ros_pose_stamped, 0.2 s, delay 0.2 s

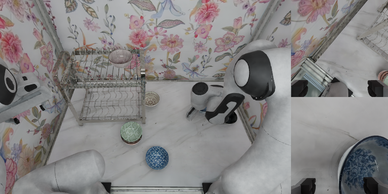R 453 -268 56, 24 -25 -94, 66 -67 35, 61. L 201 470 386, 0 0 -100, 64 -77 0, 78. Camera -129 54 880, 64 0 -77, 0 -100 0
right_pose: {position: {x: 0.4533, y: -0.2679, z: 0.0565}, orientation: {x: 0.911, y: 0.374, z: 0.064, w: 0.164}}
right_gripper: {position: 0.0612}
left_pose: {position: {x: 0.2006, y: 0.4696, z: 0.3860}, orientation: {x: 0.940, y: 0.340, z: 0.001, w: 0.001}}
left_gripper: {position: 0.0780}

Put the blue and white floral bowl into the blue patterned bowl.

right_pose: {position: {x: 0.4552, y: -0.2661, z: 0.0563}, orientation: {x: 0.911, y: 0.373, z: 0.066, w: 0.162}}
right_gripper: {position: 0.0000}
left_pose: {position: {x: 0.2007, y: 0.4697, z: 0.3859}, orientation: {x: 0.940, y: 0.341, z: 0.001, w: 0.001}}
